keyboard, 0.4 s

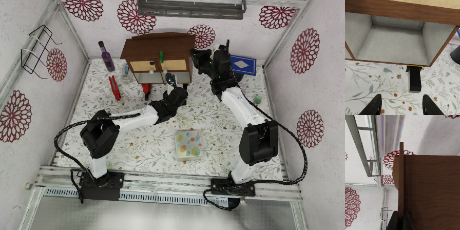R 97 605 626, -53 12 84, 17 98 -4, 6. L 36 769 532, 21 47 86, 96 -26 -9, 49. Camera 935, 1 89 46, 100 -1 0

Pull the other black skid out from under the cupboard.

R> a16 r16 w1 i1 l1 x6 L> d8 f1 w1
